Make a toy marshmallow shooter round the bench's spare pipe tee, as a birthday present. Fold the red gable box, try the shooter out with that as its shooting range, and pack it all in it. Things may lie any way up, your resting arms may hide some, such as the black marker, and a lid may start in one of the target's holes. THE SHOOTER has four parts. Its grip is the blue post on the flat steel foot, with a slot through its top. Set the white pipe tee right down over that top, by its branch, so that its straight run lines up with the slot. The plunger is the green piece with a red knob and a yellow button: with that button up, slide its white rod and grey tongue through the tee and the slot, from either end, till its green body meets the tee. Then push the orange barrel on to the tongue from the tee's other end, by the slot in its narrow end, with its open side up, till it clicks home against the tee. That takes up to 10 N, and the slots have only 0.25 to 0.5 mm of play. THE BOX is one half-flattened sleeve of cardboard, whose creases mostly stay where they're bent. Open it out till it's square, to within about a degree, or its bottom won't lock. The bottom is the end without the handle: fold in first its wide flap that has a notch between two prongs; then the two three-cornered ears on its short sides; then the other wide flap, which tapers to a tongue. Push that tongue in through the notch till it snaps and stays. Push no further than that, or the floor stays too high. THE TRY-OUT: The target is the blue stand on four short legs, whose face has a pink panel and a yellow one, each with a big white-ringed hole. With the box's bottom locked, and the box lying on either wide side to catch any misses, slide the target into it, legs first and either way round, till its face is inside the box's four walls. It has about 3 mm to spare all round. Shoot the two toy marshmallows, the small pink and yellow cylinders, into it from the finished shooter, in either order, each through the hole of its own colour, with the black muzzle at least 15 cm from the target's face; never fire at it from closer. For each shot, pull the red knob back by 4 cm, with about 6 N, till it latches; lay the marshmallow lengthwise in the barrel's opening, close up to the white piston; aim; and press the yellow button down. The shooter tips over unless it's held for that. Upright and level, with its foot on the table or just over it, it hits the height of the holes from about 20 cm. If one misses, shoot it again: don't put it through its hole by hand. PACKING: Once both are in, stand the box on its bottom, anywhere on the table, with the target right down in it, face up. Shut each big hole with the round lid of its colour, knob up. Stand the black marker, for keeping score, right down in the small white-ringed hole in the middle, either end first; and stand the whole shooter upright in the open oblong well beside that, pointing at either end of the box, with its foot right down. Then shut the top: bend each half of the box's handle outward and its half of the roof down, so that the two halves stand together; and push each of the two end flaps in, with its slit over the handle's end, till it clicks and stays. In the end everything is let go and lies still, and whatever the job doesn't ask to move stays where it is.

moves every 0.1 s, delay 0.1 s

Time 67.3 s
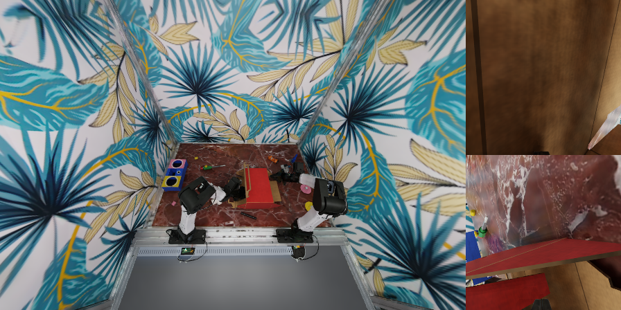C551 R571708367428557540549582472000 L531722338578561512560421509000

R501500502 L491512497496496506500
R501499502 L491512497496496506500
R501500502 L491512497496496506500
R501500502 L491512497496496506500
R501500502 L491512497496496506500
R501500502 L491512497496496506500
R501500502 L491512497496496506500
R501499502 L491512497496496506500
R502480515503500499500 L491512497496496506500
R505461529506500499500 L491512497496496506500
R506445539508500498500 L491512497496496506500
R506443537507500498500 L491512497496496506500
R504446527504500499500 L491512497496496506500
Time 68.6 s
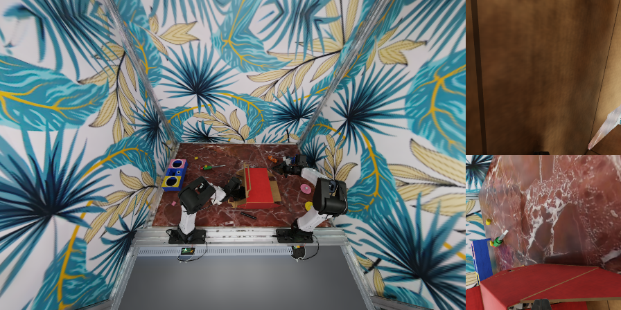C551 R573693379430553547551584481000 L531722338578561512560421509000

R504449521502500499500 L491512497496496506500
R503448516502500499500 L491512497496496506500
R502446514502500499500 L491512497496496506500
R501443511502500499500 L491512497496496506500
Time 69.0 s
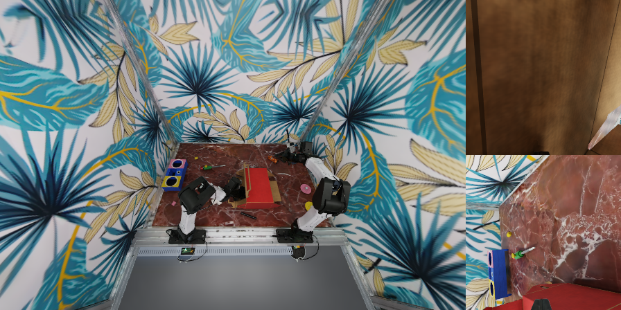C551 R575672390430549552553585491000 L531722338578561512560421509000

R501443510503500499500 L491512497496496506500
R501458512 L491512497496496506500
R501474514499500500500 L491512497496496506500
R501509512494500501500 L491512497496496506500
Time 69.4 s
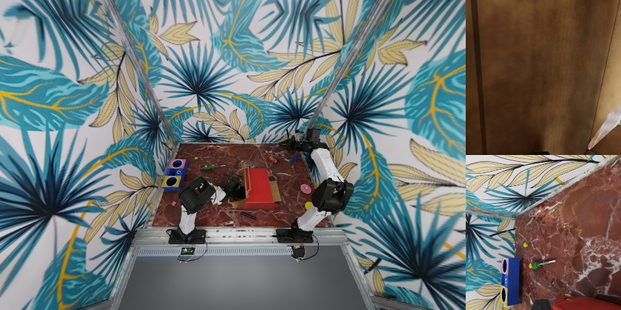C551 R576651396431545557554584499000 L531722338578561512560421509000

R500536507490500502500 L491512497496496506500
R500551504489500502500 L491512497496496506500
R499542502491500501500 L491512497496496506500
R499541501493500501500 L491512497496496506500
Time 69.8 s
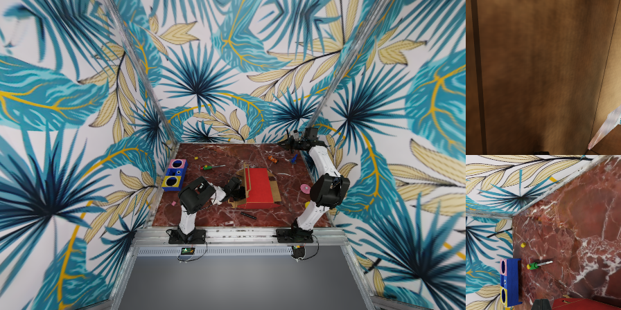C551 R576658399430548553553585493000 L531722338578561512560421509000

R499540500495500501500 L491512497496496506500
R499547499495500501500 L491512497496496506500
R499538500496500500500 L491512497496496506500
R499538499496500500500 L491512497496496506500
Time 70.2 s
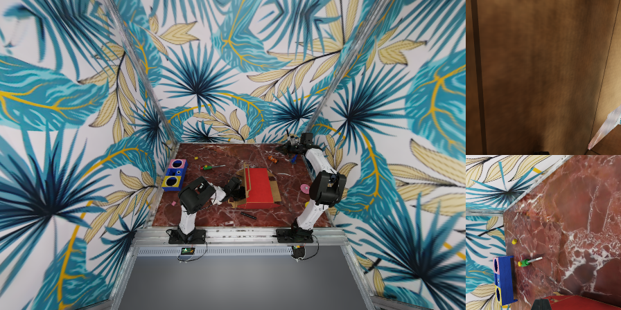C551 R576670399430551550552584487000 L531722338578561512560421509000

R498539497496500500500 L491512497496496506500
R497546494495500501500 L491512497496496506500
R498540495495500501500 L491512497496496506500
R497540493495500501500 L491512497496496506500
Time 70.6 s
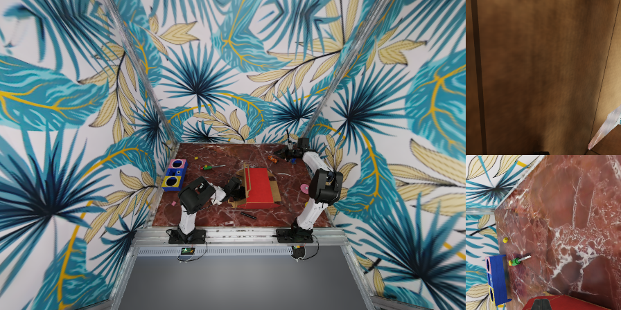C551 R576682398430553548551584483000 L531722338578561512560421509000

R497539491496500500500 L491512497496496506500
R496545487495500501500 L491512497496496506500
R496536489495500501500 L491512497496497506500
R496537488495500501500 L491512497496496506500
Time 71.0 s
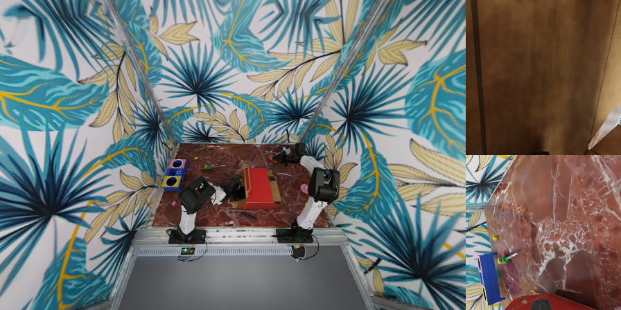C551 R575693395429554545551584479000 L531722338578561512560421509000

R496536486496500500500 L491512497496496506500
R495536485496500500500 L491512497496496506500
R495540482494500501500 L491512497496496506500
R494540481494500501500 L491512497496497506500
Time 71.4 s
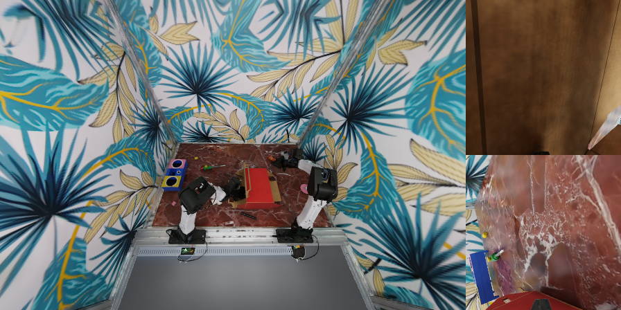C551 R575703391429556543550583476000 L531722338578561512560421509000

R496530476495500500500 L491512497496496506500
R497519471497500500500 L491512497496496506500
R500508470 L491512497496496506500
R503499470 L491512497496497506500
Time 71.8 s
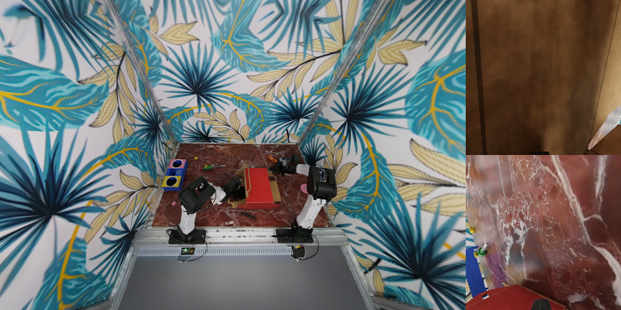C551 R574713384428558539550582470000 L531722338578561512560421509000

R502491472503500499500 L491512497496496506500
R500491471504500500500 L491512497496496506500
R492495469 L491512497496496506500
R488497468 L491512497496496506500
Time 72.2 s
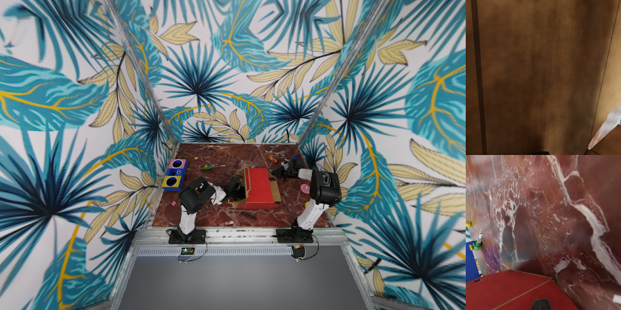C551 R575713376429558540550582471000 L531722338578561512560421509000

R482497471 L491512497496496506500
R477496474 L491512497496496506500
R472497480 L491512497496497506500
R472498484 L491512497496496506500
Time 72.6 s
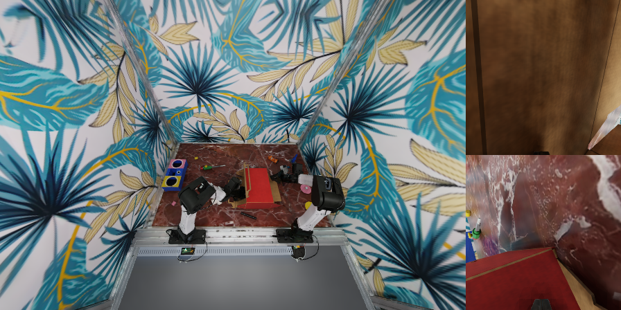C551 R570712367428557540550582473000 L531722338578561512560421509000

R481498491 L491512497496496506500
R489498494 L491512497496497506500
R494498495 L491512497496496506500
R503498495 L491512497496496506500
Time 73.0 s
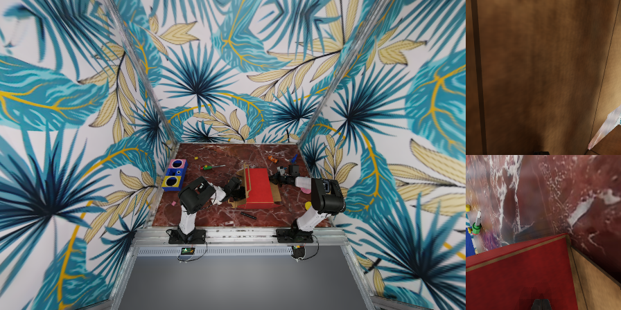C551 R565712366428557540550582473000 L531722338578561512560421509000

R509499494 L491512497496497506500
R513499494 L491512497496497506500
R510498494 L491512497496496506500
R507497495 L491512497496496506500
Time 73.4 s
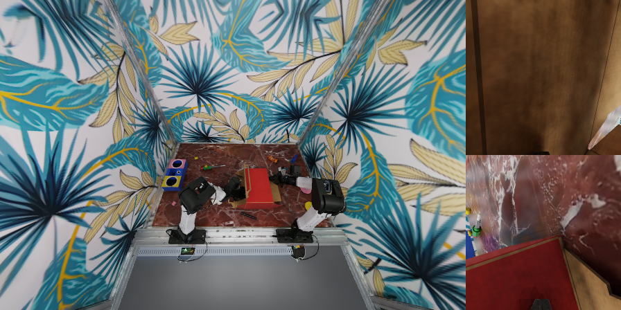C551 R568713365429557541549582472000 L531722338578561512560421509000

R505497496 L491512497496496506500
R506496497 L491512497496497506500
R507497497 L491512497496497506500
R508498496 L491512497496496506500
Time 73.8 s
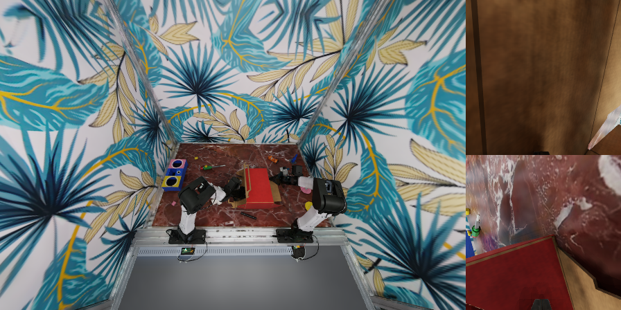C551 R571712365429557541550582472000 L531722338578561512560421509000

R506499496 L491512497496496506500
R503499496 L491512497496497506500
R499500495 L491512497496497506500
R498501495 L491512497496496506500
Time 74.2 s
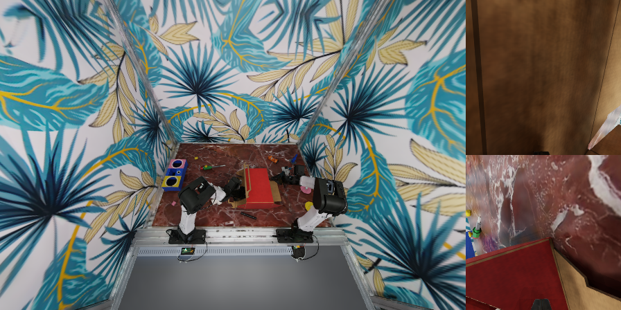C551 R573712365429557542550582473000 L531722338578561512560421509000

R498501495 L491512497496496506500
R498501496 L491512497496497506500
R498501496 L491512497496497506500
R498501496 L491512497496496506500
R498501496 L491512497496496506500
R498501496 L491512497496497506500
R499501496 L491512497496497506500
R499501496 L491512497496496506500
R498501496 L491512497496496506500
R498501496 L491512497496497506500
R498501496 L491512497496497506500
R502490498493500498500 L491512497496496506500
R504479500489500495500 L491512497496496506500
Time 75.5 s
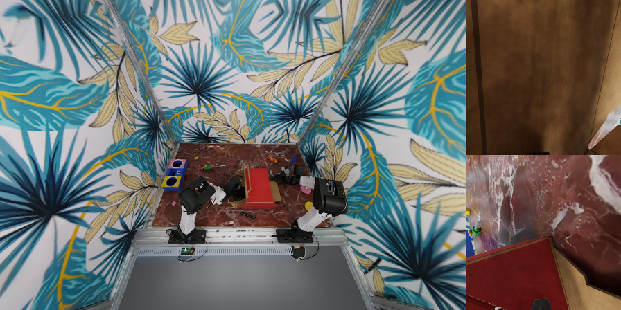C551 R573711365429557541550582473000 L531722338578561512560421509000

R508467499486501492500 L491512497496497506500
R511463492484502489500 L491512497496497506500
R513460479481503487500 L491512497496496506500
R514458472480503486500 L491512497496496506500
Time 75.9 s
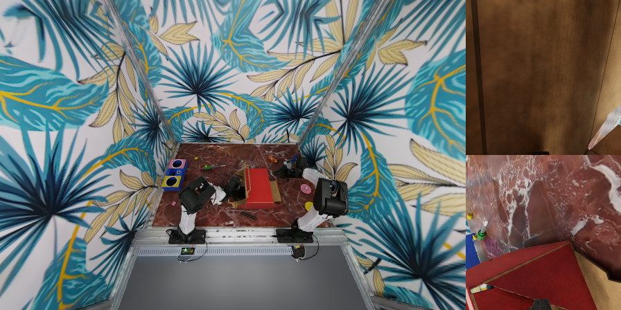C551 R576700370432563538554577467000 L531722338578561512560421509000

R518454464480504484500 L491512497496496506500
R522451458481504482500 L491512497496497506500
R528450453483506479500 L491512497496497506500
R533449450486507477500 L491512497496496506500
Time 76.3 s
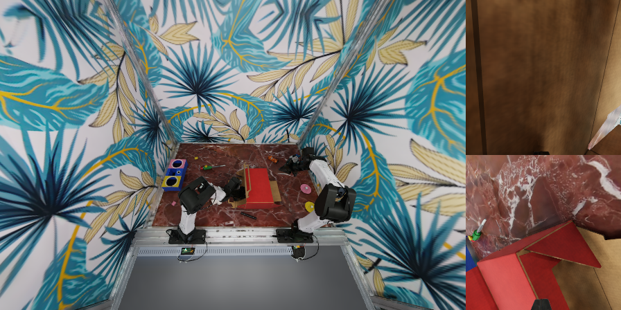C551 R581682367443576532563565458000 L531722338578561512560421509000

R540455453490509476500 L491512497496496506500
R544460458494510475500 L491512497496497506500
R546469468497511475500 L491512497496497506500
R547475477501512475500 L491512497496497506500
